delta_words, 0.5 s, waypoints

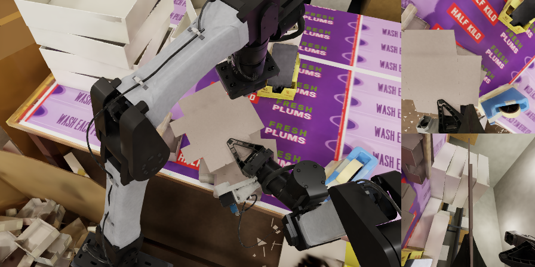R 70 596 406, -71 -6 70, -20 -94 -28, 1. L 91 497 469, 8 96 26, 91 -17 37, 0. Camera 764, 0 81 59, 100 0 0

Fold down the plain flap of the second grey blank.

R left 7 down 4 away 7 tipaway 2 ccw 3 tipright 1 close 1 L right 2 down 12 away 2 ccw 1 tipleft 3
